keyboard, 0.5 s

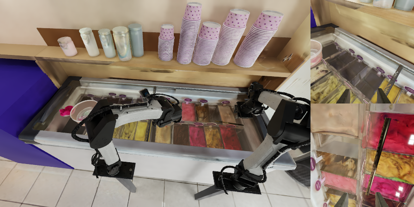R 520 685 486, -1 97 23, -3 23 -97, 34. L -65 518 457, -52 23 83, 83 -11 55, 33. Camera 783, 0 76 65, 100 0 0

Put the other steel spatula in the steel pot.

R> d12 f6 k2 e5
